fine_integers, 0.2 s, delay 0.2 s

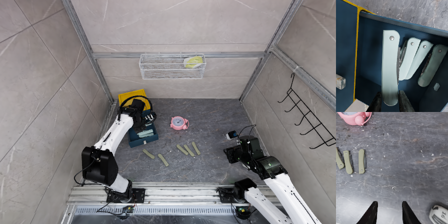R 189 -253 168, 62 17 -77, 26 -97 0, 33. L 341 253 175, 35 7 -94, -79 -52 -33, 22. Camera -135 70 875, 65 1 -76, 0 -100 -1
18943,-25251,16821,-28510,-3816,-10270,3349,34102,25264,17531,-25220,13946,-4027,2168

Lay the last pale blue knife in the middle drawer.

18936,-25250,16814,-28503,-3832,-10272,3297,35198,26240,13269,-25225,13373,-3799,1016
